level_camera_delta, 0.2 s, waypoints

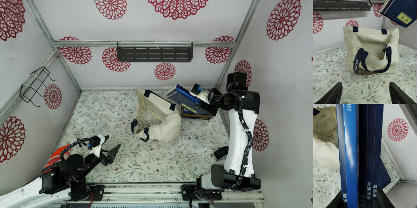R 200 506 432, -43 69 58, 47 -37 80, 42. L -204 631 294, 56 17 81, 83 1 -56, 73. Camera 881, 0 77 64, 100 0 0

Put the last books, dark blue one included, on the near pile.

R524495493529498481458 L500501500499500500501
